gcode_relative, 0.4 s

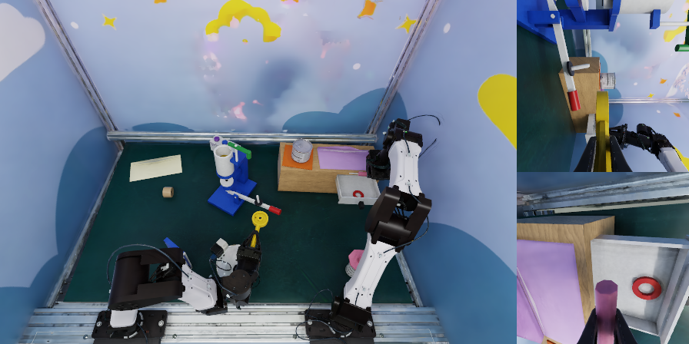R 443 -467 179, 31 -2 -95, -95 6 -31, 16. L 214 -54 153, 97 -23 0, 0 0 100, 13. Camera -131 -47 880, 63 -2 -77, -1 -100 2

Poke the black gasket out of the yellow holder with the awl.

T1 G91 G1 X7.6 Y-0.2 Z-30.0 A0.2 B1.2 C0.3 S0.0
T2 G91 G1 X0.0 Y0.0 Z0.0 A0.0 B0.0 C0.0 S0.0
